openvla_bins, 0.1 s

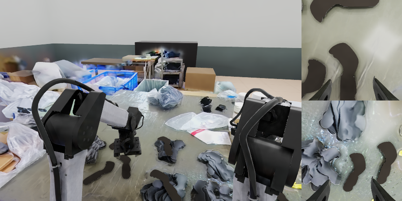R 339 230 616, -3 83 55, 97 -12 23, 61. L -101 238 771, -7 70 71, 99 -6 15, 65. Camera 560, 0 -93 -37

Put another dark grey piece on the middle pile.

147 132 133 128 134 131 174 128 128 128 128 128 128 180
